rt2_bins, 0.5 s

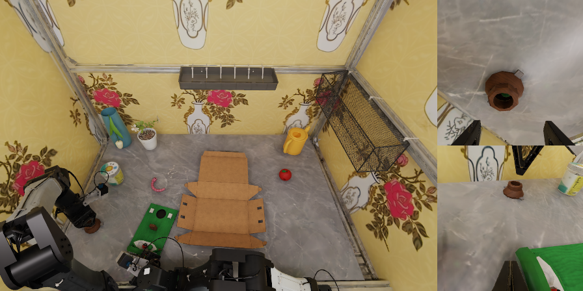R 123 274 45, 50 82 -30, 87 -47 17, 0. L 247 459 82, -1 0 -100, -62 -78 1, 59. Camera -68 -16 845, 66 -2 -75, -2 -100 1

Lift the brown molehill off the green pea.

0 128 128 128 128 128 128 255 126 134 127 129 127 136 83
